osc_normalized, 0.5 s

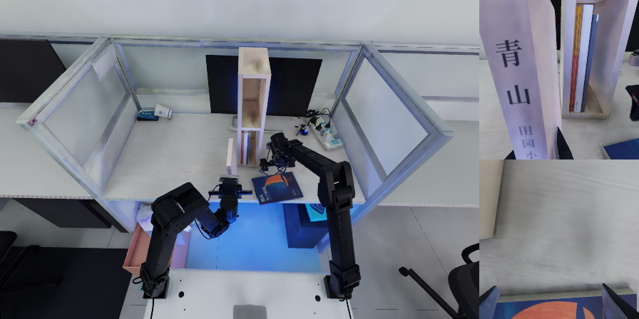R 504 -142 50, 35 5 -93, 18 -98 1, 87. L 381 64 131, 100 -3 -6, -2 -100 8, 19. Camera -124 45 863, 64 -2 -77, 0 -100 2

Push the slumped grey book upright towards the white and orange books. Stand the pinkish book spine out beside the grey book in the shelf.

[0.025, -0.022, -0.029, -0.022, 0.158, 0.025, -1.00, 0.006, -0.097, -0.015, 0.133, -0.022, 0.008, 1.00]
